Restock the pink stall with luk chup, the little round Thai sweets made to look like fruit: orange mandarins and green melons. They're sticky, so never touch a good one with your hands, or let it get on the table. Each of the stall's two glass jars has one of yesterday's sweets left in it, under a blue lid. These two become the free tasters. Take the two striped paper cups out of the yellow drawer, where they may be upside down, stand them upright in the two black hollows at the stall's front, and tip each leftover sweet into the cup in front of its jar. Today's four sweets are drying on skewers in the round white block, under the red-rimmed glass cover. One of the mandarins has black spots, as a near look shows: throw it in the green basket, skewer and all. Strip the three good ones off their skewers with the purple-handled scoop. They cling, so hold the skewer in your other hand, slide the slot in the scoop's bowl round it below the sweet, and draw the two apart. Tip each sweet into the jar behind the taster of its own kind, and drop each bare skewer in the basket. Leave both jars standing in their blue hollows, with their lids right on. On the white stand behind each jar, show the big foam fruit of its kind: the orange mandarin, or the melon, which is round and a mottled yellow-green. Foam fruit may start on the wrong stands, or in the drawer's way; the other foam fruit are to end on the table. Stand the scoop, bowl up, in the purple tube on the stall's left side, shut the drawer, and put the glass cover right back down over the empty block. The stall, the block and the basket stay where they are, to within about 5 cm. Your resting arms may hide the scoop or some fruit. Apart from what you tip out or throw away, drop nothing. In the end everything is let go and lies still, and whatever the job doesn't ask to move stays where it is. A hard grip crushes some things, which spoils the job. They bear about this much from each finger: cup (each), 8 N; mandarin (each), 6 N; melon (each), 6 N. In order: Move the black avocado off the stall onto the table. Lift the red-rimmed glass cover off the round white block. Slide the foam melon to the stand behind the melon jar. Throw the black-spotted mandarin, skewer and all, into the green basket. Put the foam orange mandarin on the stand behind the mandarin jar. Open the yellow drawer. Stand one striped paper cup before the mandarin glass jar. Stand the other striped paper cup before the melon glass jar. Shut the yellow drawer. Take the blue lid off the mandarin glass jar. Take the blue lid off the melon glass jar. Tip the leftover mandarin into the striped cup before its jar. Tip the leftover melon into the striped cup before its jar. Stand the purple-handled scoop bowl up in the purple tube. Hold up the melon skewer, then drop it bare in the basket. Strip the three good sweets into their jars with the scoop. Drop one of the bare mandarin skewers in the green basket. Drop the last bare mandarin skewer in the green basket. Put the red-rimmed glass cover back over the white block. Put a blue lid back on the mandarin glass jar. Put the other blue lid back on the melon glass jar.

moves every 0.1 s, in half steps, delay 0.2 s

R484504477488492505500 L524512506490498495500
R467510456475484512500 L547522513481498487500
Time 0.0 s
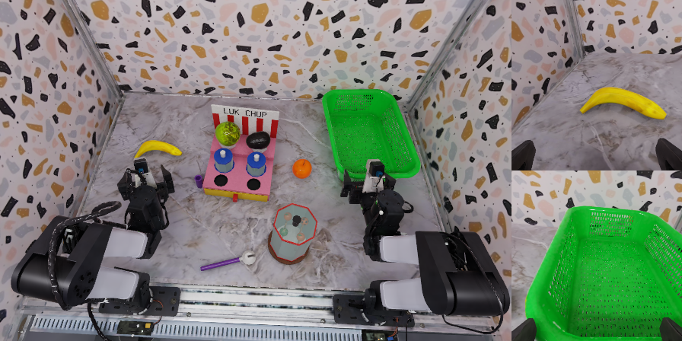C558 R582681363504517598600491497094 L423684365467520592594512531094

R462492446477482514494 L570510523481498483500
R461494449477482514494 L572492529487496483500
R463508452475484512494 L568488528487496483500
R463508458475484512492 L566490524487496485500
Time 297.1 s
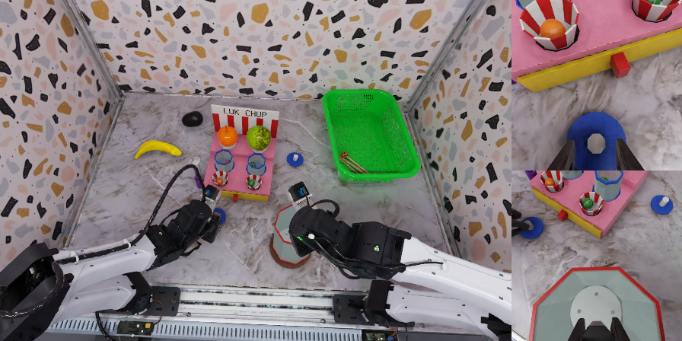C558 R526665317472574561590497544020 L474702337533570564589500455031

L500490506
L498496502
hold
hold
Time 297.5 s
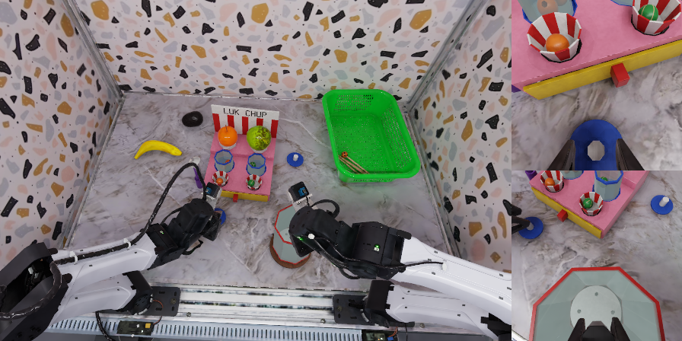C558 R526665317473574561590497544020 L475699338532568566590501456031

hold
hold
R500504498502500506500 L506508504504502496500
R500508498505500510500 L513518507505502492500
R504514494507500510500 L506536502502502496500
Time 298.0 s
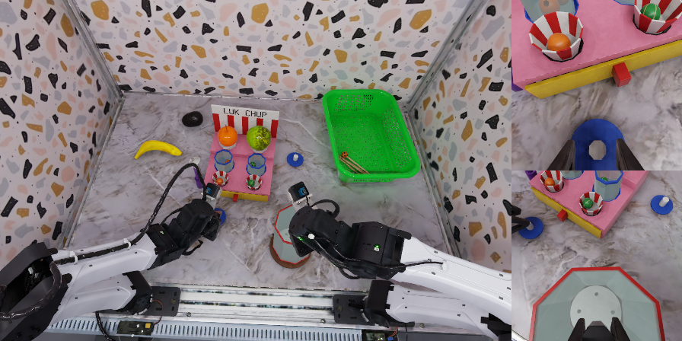C558 R526665317473574561590497544020 L474699338531568566590501457031

R507510491507500510500 L495554492496502502500
R506502496507502508500 L495538490
R504500500502502506500 L498520494
R500500502500502502525 L500508496
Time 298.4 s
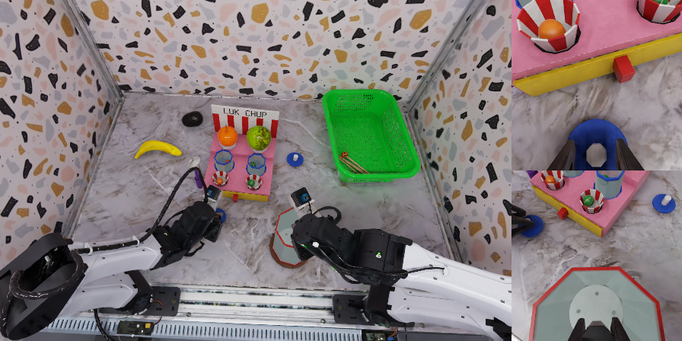C558 R527668315470572563589498545020 L475704338531568566590501457031

R500500502500502502525 L500508496
R500502500498502502516 L498512494
R504508496 L498512494
R506510494 L498512494
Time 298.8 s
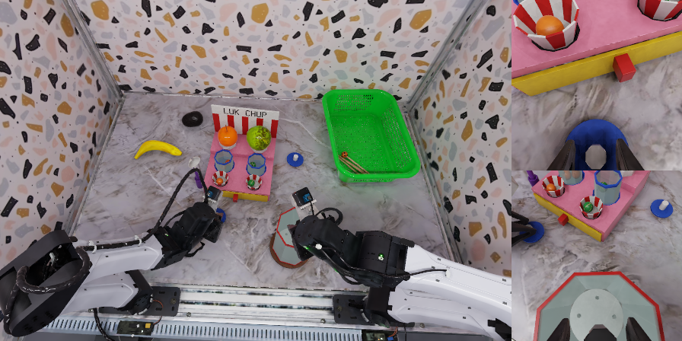C558 R527667316469570565590498544043 L475705338531568567590501457031

R506510494 L500508496
R504510494 L502504498
R504510494
R515498483493498492500 L500502498500500500494
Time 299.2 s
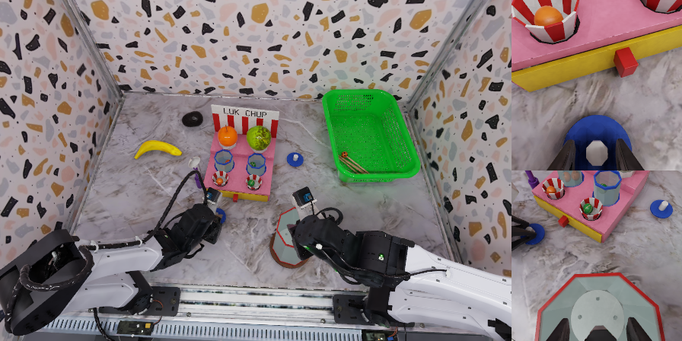C558 R527667316469569565590499543044 L475706338532568566590501457031

R526484474493500488500 L500500498500500502494
R520450475498500494500 L498502500500500502488
R509418481502498504500 L498500500500500502488
R505432492504500506500 L498500500500500502488
